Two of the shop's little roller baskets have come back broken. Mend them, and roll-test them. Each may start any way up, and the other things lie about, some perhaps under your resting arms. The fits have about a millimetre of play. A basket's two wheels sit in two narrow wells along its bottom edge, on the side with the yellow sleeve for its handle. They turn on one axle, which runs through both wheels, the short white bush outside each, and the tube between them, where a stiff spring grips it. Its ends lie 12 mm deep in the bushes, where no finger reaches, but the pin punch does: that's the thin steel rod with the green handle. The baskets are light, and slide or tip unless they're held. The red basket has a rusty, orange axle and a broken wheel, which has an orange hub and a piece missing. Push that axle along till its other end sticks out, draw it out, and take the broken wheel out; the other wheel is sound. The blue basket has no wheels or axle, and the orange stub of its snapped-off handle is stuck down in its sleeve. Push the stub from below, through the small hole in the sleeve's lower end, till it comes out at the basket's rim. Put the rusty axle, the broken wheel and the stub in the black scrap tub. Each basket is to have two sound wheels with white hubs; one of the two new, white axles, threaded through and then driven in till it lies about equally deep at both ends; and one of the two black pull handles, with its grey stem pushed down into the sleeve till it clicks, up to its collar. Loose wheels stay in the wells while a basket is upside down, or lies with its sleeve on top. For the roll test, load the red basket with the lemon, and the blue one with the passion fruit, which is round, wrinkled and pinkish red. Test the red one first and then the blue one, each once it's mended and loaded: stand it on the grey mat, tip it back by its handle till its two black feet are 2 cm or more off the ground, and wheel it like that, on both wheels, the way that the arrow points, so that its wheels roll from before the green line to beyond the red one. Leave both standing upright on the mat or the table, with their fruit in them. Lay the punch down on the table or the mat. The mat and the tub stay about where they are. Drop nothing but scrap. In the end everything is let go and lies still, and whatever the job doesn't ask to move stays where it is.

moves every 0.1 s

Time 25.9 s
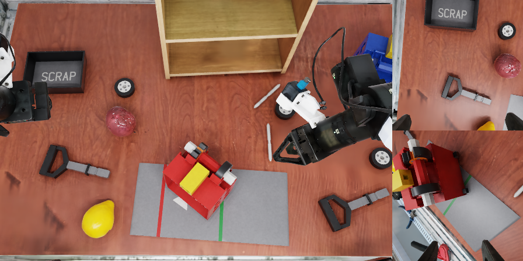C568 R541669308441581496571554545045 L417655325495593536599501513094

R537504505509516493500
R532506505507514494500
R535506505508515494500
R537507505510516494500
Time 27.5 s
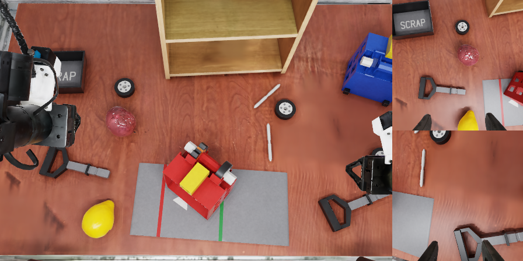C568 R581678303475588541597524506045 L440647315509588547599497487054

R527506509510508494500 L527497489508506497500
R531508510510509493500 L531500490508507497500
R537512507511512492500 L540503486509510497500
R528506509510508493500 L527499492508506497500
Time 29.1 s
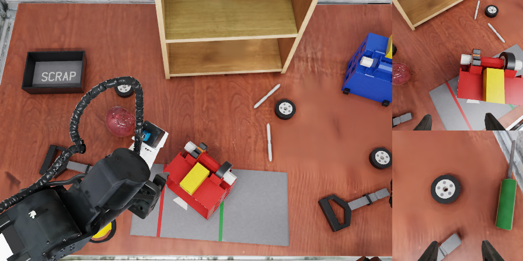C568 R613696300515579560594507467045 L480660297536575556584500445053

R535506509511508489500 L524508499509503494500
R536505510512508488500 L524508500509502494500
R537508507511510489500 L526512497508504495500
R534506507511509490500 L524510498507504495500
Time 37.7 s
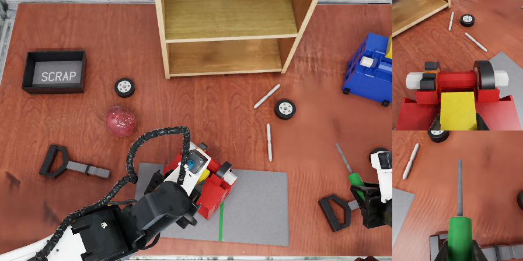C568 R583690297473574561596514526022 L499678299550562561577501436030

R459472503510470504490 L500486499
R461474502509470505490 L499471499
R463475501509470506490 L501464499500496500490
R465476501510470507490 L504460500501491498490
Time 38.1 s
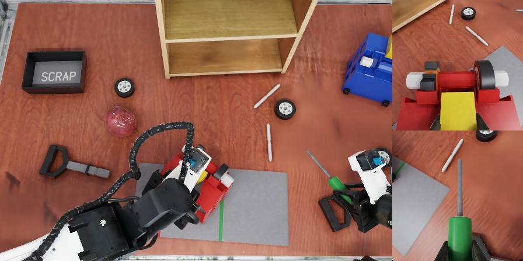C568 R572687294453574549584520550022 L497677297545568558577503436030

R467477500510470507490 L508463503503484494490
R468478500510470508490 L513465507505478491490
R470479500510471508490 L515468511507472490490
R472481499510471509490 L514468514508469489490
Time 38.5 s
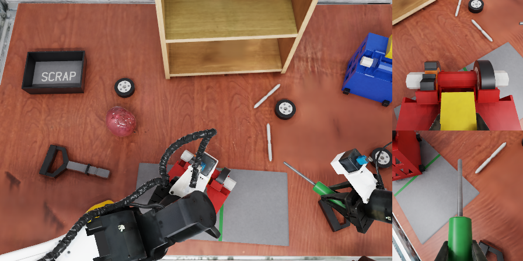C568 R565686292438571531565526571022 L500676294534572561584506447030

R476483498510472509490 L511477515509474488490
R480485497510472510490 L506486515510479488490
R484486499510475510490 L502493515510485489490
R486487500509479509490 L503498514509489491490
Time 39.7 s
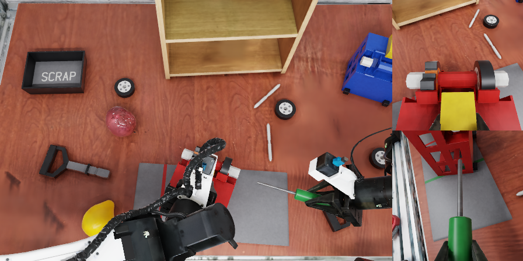C568 R555685290426567507533527591022 L502678297528565571593501463030

R486489511506502507490 L500504505503497499490
R489490509505502507490 L500503504503497499490
R491490507505502507490 L500503504502497499490
R492490506505502507490 L500503503502497499490
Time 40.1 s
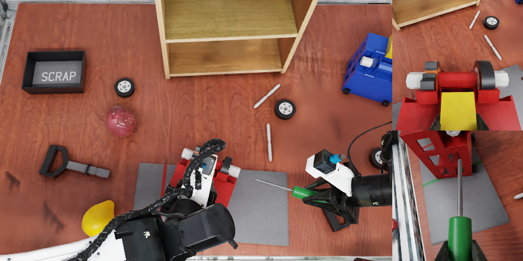C568 R554685291426567508534527590022 L502678297527564572593501464030

R492490506505501507490 L500503503502497499490
R491490505505501507490 L500503503502497499490
R492492504504500506490 L499503503502498499490
R494494503503500505490 L499502502
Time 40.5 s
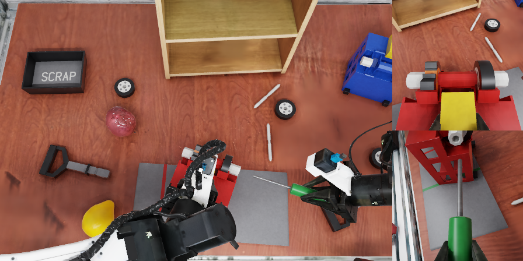C568 R553683292424564510533525591022 L502678298527562573594500465030

R496496502502500503490 L498502501
R498498501 L499502500
L499502500
L499502500
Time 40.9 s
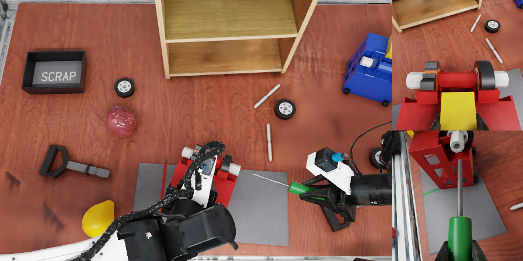C568 R552682292422562511533524591022 L502678298527562574594500465030

hold
hold
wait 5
R496501501499501500490
R492500503499502501490
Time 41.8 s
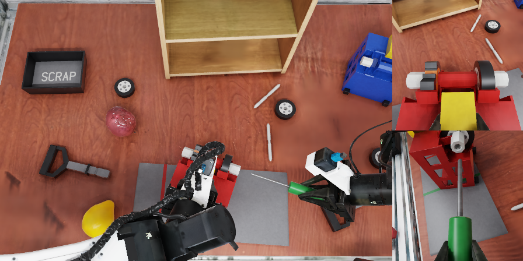C568 R552682292422562511533525591022 L502678298527562574594500465030

R493500503
R494500505500503501490
R494499506
R493499505
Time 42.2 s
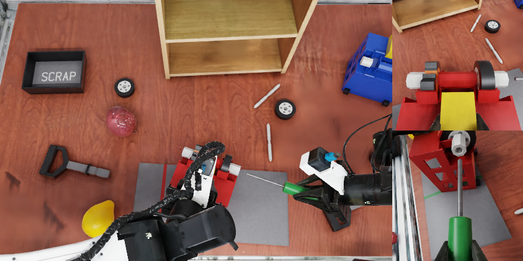C568 R549683292422562511533526591022 L502678298527562574594500465030

R492499505
R492499505501500501490
R493499504
R496499505
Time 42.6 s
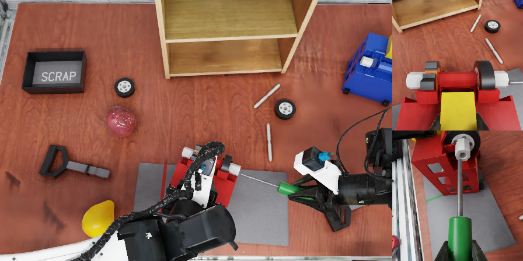C568 R546683292422562510532527591022 L502678298527562574594500465030

R498499505
R499499504
R500499503
R500500503
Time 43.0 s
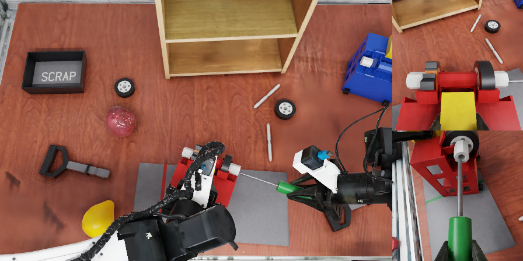C568 R546682293422562510533527591022 L502678298527562574594500465030

R500500503
R500499502
hold
hold
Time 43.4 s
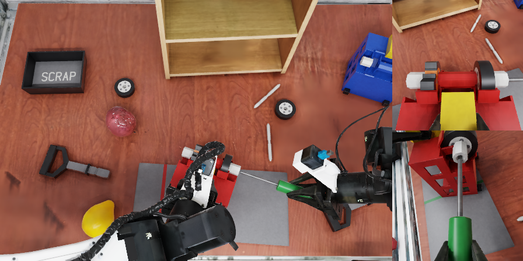C568 R546682293422561511533526591022 L502678298527562574594500465030

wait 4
R499500501
R499500502
R498500502
R497500502
R497500502
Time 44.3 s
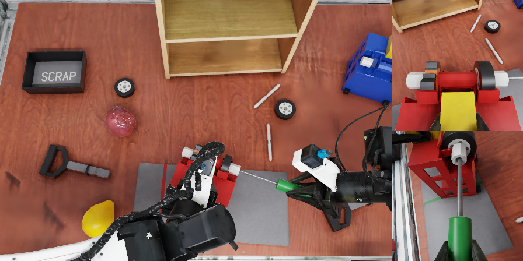C568 R546682294422561511533526591022 L502678298527562574594500465030

R497500502
R497500503
R497500503500501500490
R496501502
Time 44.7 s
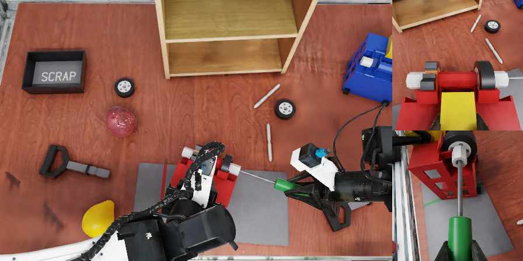C568 R545682294422561511533526591022 L502678298527561574594500465030

R495501501500500499490
R496501501
R499501502
R500501502
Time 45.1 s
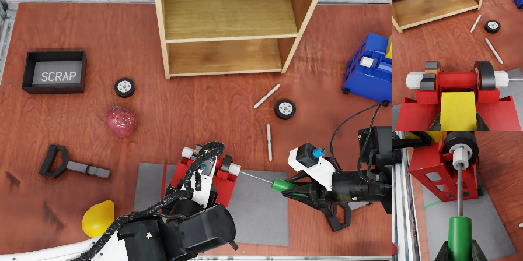C568 R543682294421561511533527591022 L502678298527561574594500465030

hold
hold
R501501501
R501501501
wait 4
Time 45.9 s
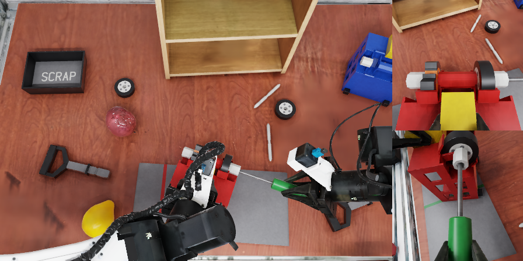C568 R543682294422561511533526591022 L502678298527561574594500465030

hold
hold
hold
hold
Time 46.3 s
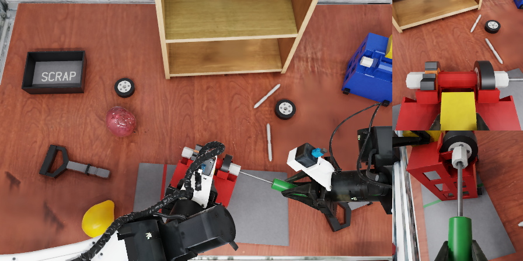C568 R544683294422562511533526591022 L502678298527561574594500465030

R494499507500502501490
R487498514501504501490
R481498515501503501490
R480498514
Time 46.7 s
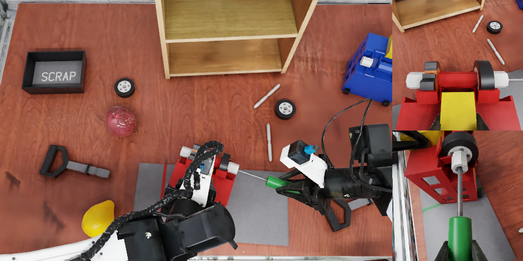C568 R540682296423562511534526590022 L501678298526561575594500467030

R478498513 L502500498
R478498512501502502490 L502500498
R484498510 L502500498
R486499510
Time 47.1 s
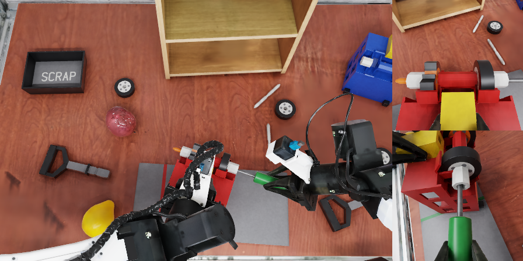C568 R534682297423563512534526590022 L501678298526561575594500467030

R486498509501501503490
R485498509
R489498508
R490498507
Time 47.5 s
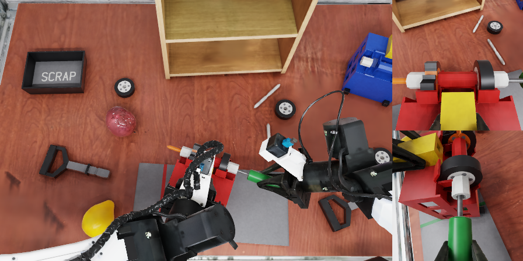C568 R531682299423562512535526590022 L501678298526561575594500467030

R489498506501500502490
R488498506
R488498506501499502490
R490498505
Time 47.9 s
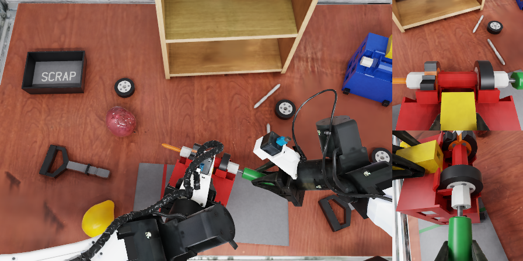C568 R528682300422561512534525591022 L501678298526561575594500467030

R493498503
R495498502
R496498502
R496498502
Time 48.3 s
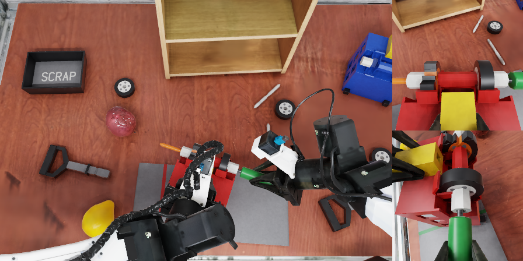C568 R528682300422561512534526591022 L501678298526561575594500467030

R497498502
R497498502
R498498501
R499498501
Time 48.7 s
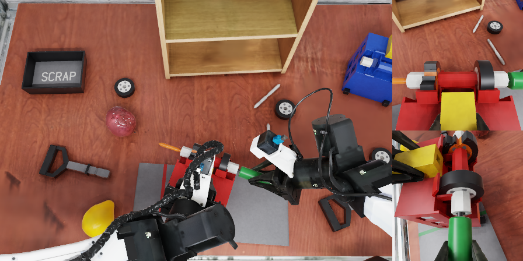C568 R527683300422561511533526591022 L501678298526561575594500467030

R499498501
R499498501
R499498501
R499498501
R500498501
R500498500
R500498500
hold
R500498500
hold
R514499495
R528500490
R528500488
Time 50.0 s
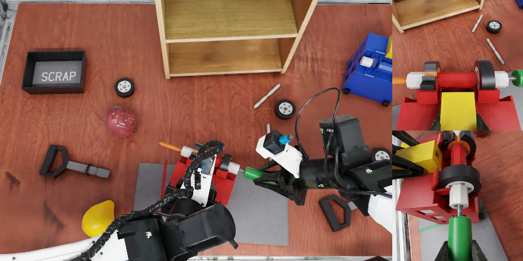C568 R531682299421561511534527590022 L502678298527562574594501466030

R533502484500499499490
R537503484 L497501501
R531503485 L497501501
R533503484502498499490 L496501501
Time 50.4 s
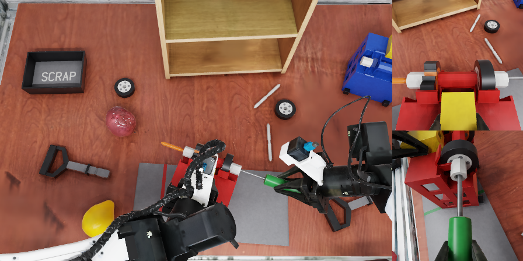C568 R541682296421560510534529590021 L503678298527562574594500465030

R537504484502498499490 L496501501
R533504485 L496501501
R528509500503497497490 L496501501
R523513511503494497490 L496501501
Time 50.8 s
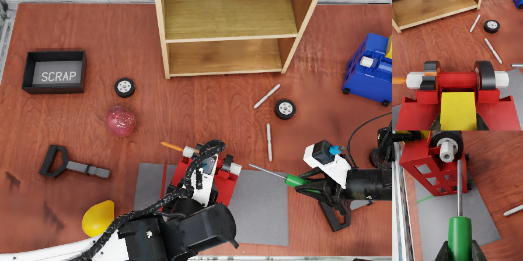C568 R551683297422560515535524590021 L503678298527562574594500465030

R521518516502493497490 L496501500
R514520522502495497490 L496501500
R504521526504495497490 L497501500
R498521531505495496490 L497501500
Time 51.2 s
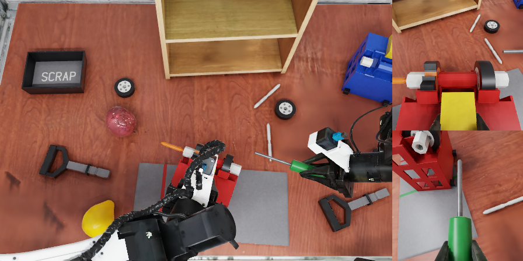C568 R555687305422560514532520592021 L503678298527562574594500465030

R497517522503496496490 L497501500
R492517523503498496490 L497501500499499500524
R487518524502499496490 L498501500500499500524
R482522529501499496490 L499500501500499500521
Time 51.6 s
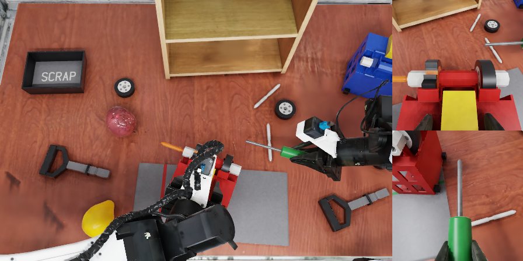C568 R550691316421560514527512596021 L502678297528562573594499465052

R488519523499501496490 L499501502
R486518524500502496490
R482517525501502496490
R476520528501501496490
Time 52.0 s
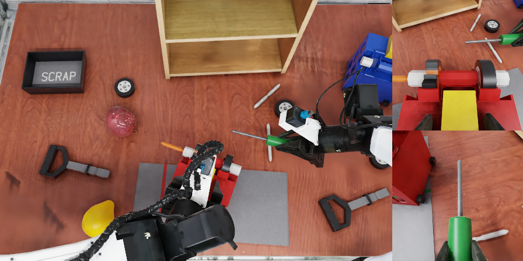C568 R543695324421560515524508597021 L502678297528562573594499465052

R483518521500502496490
R483517522500503496490
R479516523501503495490
R472518527501503495490
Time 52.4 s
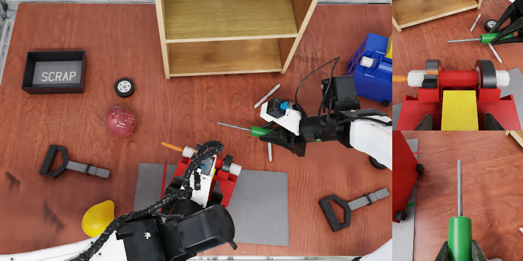C568 R535698331422560515523505597021 L502678297527562573594499465052

R480516520500503496490
R480515520501504496490 L498497495
R477515521501504496490 L497493490
R468516524502503495490 L495489486
